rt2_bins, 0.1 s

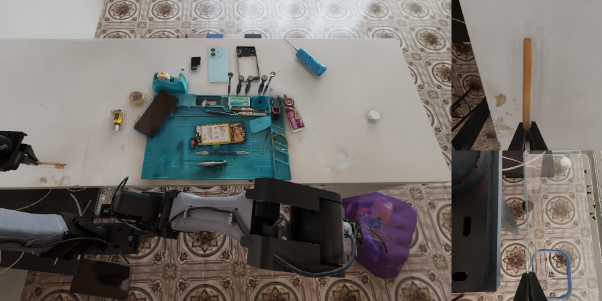R 65 202 -5, 2 56 -83, 100 -1 2, 2. L 206 517 48, -7 1 -100, 100 -4 -7, 6. Camera 34 -26 607, 34 -2 -94, -1 -100 1

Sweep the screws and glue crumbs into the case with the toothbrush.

0 128 127 133 127 128 127 255 129 129 128 128 128 128 255
